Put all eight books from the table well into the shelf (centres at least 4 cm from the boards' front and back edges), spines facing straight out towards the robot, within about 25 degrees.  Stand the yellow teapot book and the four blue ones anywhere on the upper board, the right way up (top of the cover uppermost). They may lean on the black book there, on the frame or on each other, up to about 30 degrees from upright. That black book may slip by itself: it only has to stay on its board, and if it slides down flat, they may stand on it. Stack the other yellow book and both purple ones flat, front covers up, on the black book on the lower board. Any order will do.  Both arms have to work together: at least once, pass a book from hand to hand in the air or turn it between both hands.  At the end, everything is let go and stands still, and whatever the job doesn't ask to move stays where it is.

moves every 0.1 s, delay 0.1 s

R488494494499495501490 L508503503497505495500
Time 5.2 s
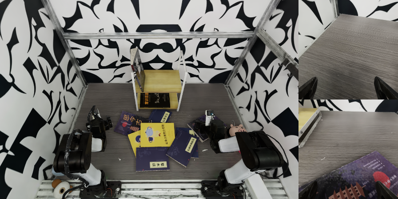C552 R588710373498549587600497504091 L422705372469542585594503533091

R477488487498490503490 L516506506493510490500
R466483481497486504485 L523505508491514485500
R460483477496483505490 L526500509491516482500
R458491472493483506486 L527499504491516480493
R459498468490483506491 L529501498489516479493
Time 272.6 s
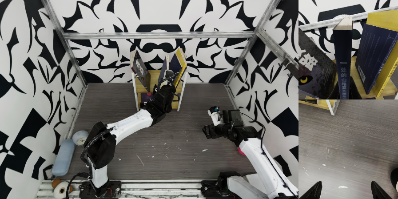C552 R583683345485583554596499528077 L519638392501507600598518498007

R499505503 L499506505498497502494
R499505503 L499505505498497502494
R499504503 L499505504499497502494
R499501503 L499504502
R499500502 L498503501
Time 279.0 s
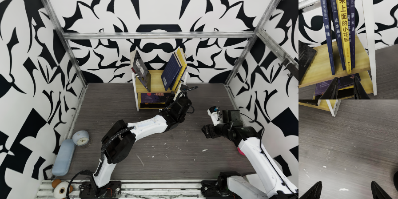C552 R583685346484582554596501528076 L537659388504518598595529491023

L473442497511492491500
L473442499511492490500
L474443500510492491500
L474444499510492491500
L474444499510492491500
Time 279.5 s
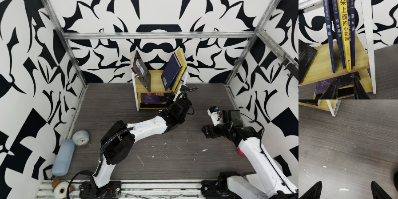C552 R583685346484582554596501528076 L536658387503517598596528492023

L476447500510493491500
L482458499508494493500
L488475500505496497500
L494492502
L498501503
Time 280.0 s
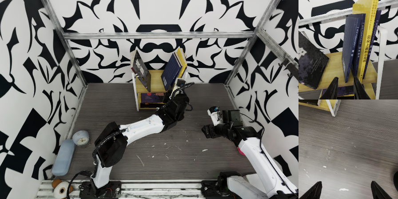C552 R583685346484582554596501528076 L531644386498508600598520501023

L501502502
L502502501
L503502501
L503502501
L503502501
L503502501
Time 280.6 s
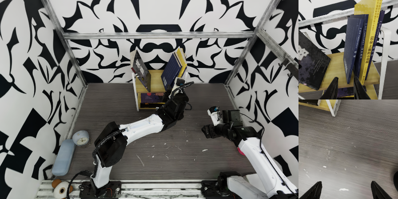C552 R583685346484582554596501528076 L530643387497508600598520501023

L502504500
L502505500
L502505500
L502505500
L496504486499501500518
L491504472499501500518
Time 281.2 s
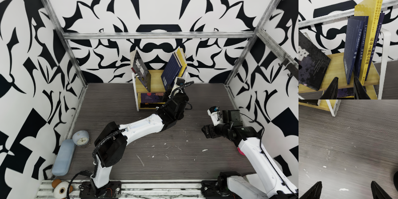C552 R583685346484582554596501528076 L530644386497508600598521501031

L488503467499500500510
L478491466501500497520
L468484470503499495520
L461486474503498495511
L472487481503498495500
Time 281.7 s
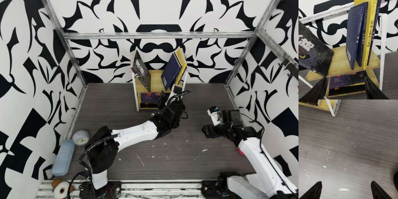C552 R583685346484582554596501528076 L523647375500511599597525498060

L477489485503498495521
L479493487502498496521
L477496487501498497511
L479493488502499497500
L481492490502499497500
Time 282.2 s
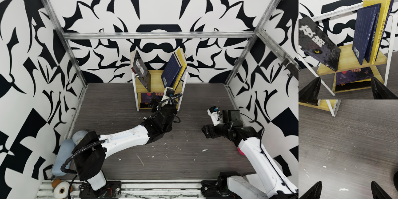C552 R583685346484582554596501528076 L516645371499510600597523498080

L483494491502499497500
L485495493501498497500
L485495493501498497500
L485496493501499497500
L485497493
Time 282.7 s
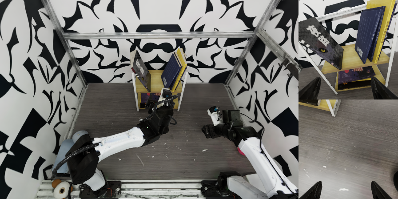C552 R583685346484582554596501528076 L513644369499509600597522498080

L488498495
L491498497
L493499497
L493499497
L493499497
L493499497
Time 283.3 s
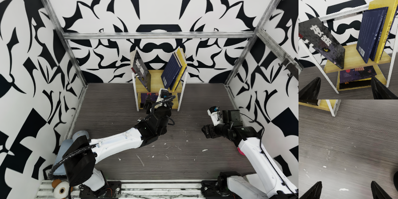C552 R583685346484582554596501528076 L511644368499509600598522499080

L494498498
L497498499
hold
hold
hold
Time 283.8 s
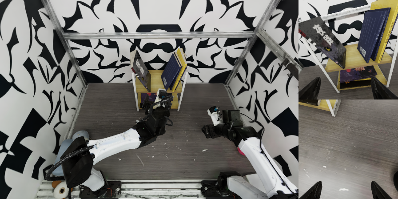C552 R583685346484582554596501528076 L510643368499509600598521499080

hold
hold
hold
hold
hold
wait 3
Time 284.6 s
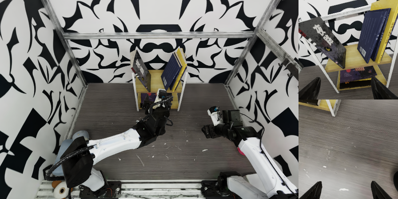C552 R583685346484582554596501528076 L510643368499509600598520499080

hold
hold
hold
hold
hold
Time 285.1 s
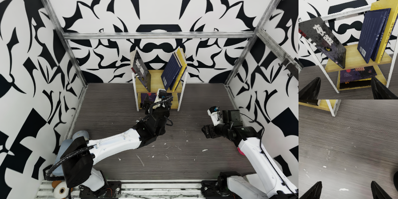C552 R583685346484582554596501528076 L510643368499509600598520499080

done
